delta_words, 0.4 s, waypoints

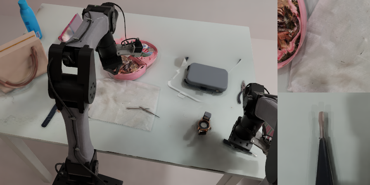R 324 827 373, 0 100 -2, -49 -1 -87, 17. L -91 719 615, 13 99 4, 30 0 -96, 21. Camera 843, 0 81 58, 100 1 0

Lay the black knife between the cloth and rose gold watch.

R up 43 away 3 tipaway 1 close 5 L right 0 tipaway 0 close 1
